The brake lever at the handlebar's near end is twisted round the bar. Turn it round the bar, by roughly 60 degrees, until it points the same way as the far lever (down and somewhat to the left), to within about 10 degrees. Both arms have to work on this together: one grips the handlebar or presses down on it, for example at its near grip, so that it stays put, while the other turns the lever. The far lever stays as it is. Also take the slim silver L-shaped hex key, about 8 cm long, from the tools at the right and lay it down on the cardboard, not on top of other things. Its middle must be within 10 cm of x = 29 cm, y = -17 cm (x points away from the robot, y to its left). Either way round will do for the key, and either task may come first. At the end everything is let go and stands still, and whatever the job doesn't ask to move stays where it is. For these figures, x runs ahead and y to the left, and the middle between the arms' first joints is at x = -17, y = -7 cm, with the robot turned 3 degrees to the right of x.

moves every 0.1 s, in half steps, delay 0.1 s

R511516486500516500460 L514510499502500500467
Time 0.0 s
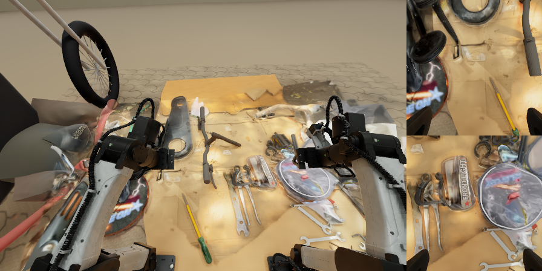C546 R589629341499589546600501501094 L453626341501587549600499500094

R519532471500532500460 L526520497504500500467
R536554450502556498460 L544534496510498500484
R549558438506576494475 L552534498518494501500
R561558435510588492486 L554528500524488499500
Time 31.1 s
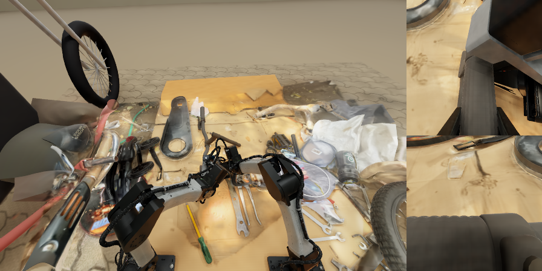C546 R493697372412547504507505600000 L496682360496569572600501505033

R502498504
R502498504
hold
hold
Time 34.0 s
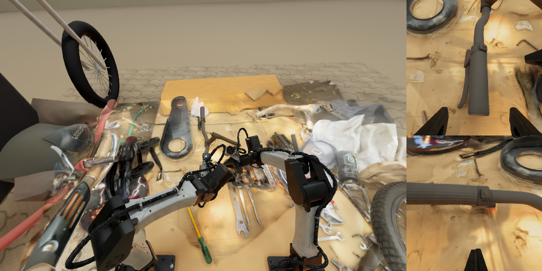C546 R516681372411546504507504600000 L496665350496569573600500505061

R500510498 L502504500
R500508498 L502504500
R500506500 L502504500
R500506500
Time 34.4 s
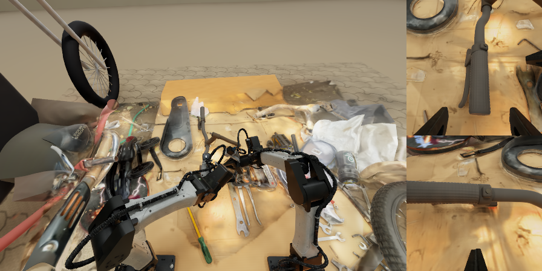C546 R516681371411546504507504600000 L496665349496569573600501505061

R500504502
R500504502
R500504502
hold
R500504502
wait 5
R500502502500500500540
R500502502500500500540
R500502502500500500540
R500502502500500500521
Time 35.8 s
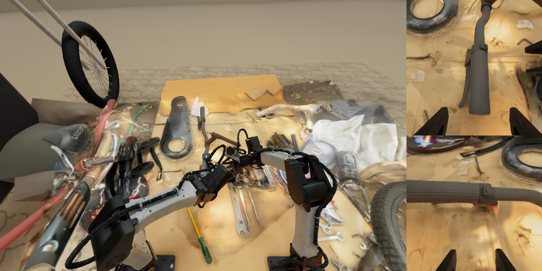C546 R516682371411546504507504600043 L496665349496569573600501505061

R500502502500500500512
hold
hold
hold
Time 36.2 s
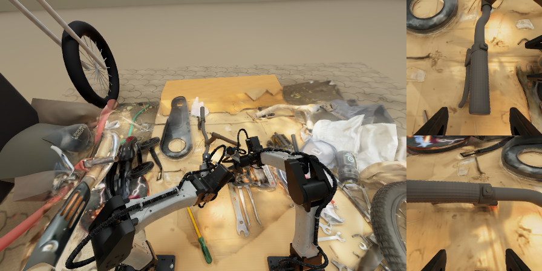C546 R516682371411546504507505600059 L496665349496569572600501505061

hold
hold
hold
hold
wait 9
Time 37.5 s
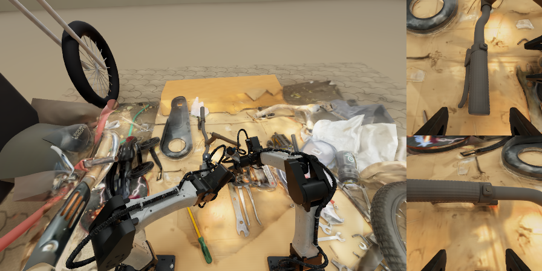C546 R516682371411546504507505600059 L496665350496569573600501505061

hold
hold
hold
hold
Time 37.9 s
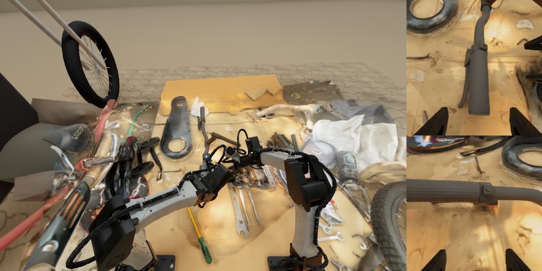C546 R516682371411546504507505600059 L496665350496569573600501505061

done
